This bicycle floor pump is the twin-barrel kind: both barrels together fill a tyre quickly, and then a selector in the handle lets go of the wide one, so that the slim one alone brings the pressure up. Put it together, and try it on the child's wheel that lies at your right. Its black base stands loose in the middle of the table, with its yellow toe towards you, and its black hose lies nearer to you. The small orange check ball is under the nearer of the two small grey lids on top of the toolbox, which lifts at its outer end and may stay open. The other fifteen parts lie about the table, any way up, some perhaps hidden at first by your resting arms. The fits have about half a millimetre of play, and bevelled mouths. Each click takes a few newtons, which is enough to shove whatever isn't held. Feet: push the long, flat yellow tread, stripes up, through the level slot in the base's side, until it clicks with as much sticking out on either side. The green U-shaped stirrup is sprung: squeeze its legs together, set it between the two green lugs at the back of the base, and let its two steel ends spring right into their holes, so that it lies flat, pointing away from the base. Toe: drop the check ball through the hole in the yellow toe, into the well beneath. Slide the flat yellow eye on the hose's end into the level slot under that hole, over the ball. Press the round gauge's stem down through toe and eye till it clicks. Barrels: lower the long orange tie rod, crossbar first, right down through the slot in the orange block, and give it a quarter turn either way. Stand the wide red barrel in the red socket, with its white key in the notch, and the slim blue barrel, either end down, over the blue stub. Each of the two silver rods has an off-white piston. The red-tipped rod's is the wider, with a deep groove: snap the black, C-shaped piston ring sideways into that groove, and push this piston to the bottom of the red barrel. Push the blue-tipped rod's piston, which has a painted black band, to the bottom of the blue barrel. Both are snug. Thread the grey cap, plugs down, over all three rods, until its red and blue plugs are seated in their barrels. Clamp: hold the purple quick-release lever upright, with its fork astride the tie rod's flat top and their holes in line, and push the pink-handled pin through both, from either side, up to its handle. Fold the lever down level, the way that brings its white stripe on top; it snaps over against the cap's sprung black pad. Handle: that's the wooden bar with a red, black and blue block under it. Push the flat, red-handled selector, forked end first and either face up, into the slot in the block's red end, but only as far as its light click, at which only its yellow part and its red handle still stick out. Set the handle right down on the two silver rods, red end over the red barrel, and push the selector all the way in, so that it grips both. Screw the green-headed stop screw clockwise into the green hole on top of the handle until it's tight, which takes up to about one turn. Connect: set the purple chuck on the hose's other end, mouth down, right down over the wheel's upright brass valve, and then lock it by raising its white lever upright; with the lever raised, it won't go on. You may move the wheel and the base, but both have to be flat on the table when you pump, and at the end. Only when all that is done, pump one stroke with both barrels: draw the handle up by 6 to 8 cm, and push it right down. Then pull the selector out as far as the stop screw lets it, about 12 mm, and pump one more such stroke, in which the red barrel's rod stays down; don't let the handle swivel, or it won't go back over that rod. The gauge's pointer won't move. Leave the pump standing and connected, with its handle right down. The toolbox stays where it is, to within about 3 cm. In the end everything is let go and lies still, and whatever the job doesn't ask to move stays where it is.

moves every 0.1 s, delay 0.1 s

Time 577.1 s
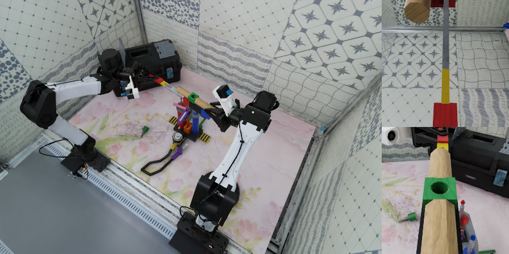C557 R516656373428532561564499576024 L468663415598501481499600500014

L501499498500499501490
L501498497
L502497495
L502496495500498500490
L503497496
L503498496
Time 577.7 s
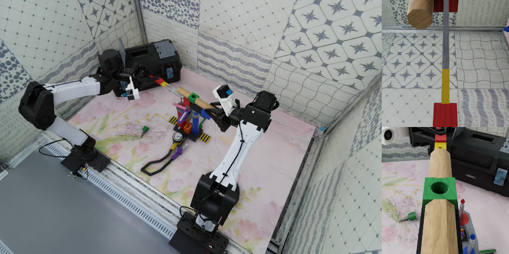C557 R516656373428532561564499576024 L469662413598501482499600500014

L503500497
L503502498
L502502499
L501502499
L500502500
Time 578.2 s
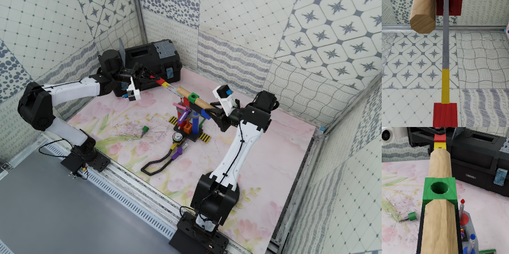C557 R516656373428532561564499576024 L470661412599501483499600500014

L500502499
hold
hold
hold
hold
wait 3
